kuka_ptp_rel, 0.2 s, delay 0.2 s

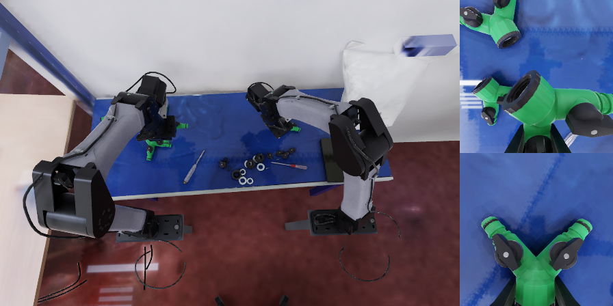R joints 35 121 83 -53 23 95, 343 -140 18, 20 -33 -93, -86 -51 0, 33. L joints -12 89 62 -54 0 -13, 290 254 94, 14 -2 -99, 1 -100 3, 22. Camera -19 53 802, 32 -1 -95, -3 -100 0

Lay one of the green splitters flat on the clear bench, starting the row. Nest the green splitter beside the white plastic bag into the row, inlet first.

R: PTP_REL {A1 0.09, A2 -0.17, A3 -0.29, A4 0.32, A5 0.06, A6 -0.11}
R: GRIP(0.0)
L: PTP_REL {A1 -4.32, A2 4.02, A3 2.91, A4 -0.27, A5 -1.46, A6 -11.96}
L: GRIP(0.0)
